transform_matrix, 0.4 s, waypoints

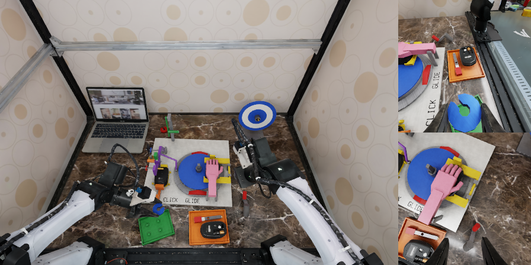R 242 -211 201, 46 19 -87, 37 -93 0, 42. L 141 94 143, -12 -86 -49, -99 14 -1, 41. Camera -135 -54 879, 65 0 -76, -1 -100 0
right matrix: 0.805 0.372 0.461 0.242 0.323 -0.928 0.185 -0.211 0.497 0.000 -0.868 0.201; gripper: 0.042
left matrix: -0.074 -0.990 -0.118 0.141 -0.485 0.139 -0.863 0.094 0.871 -0.006 -0.491 0.143; gripper: 0.041

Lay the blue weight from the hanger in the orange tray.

right matrix: 0.806 0.372 0.461 0.242 0.323 -0.928 0.185 -0.211 0.497 0.000 -0.868 0.201
left matrix: -0.053 -0.995 -0.090 0.099 -0.549 0.104 -0.829 -0.015 0.834 0.005 -0.552 0.105; gripper: 0.036
